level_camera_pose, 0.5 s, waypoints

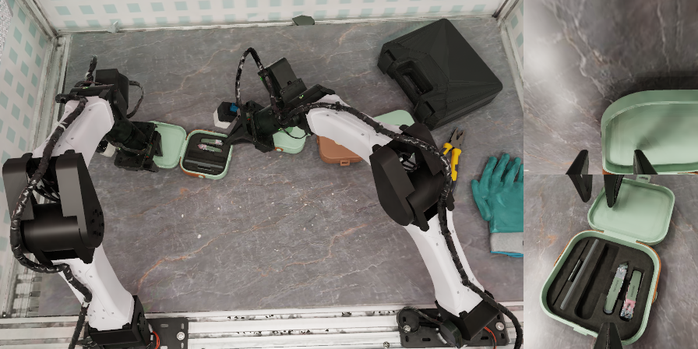R -83 834 413, -80 59 -13, -16 0 99, 0. L -250 847 372, 24 97 -1, 20 -4 98, 35. Camera 880, -2 93 37, 100 2 0
R479708353420559487484500599000 L438712343524597499520496598035

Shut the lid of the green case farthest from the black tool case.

R479708353420558488485500599000 L438716342524597496522499598035
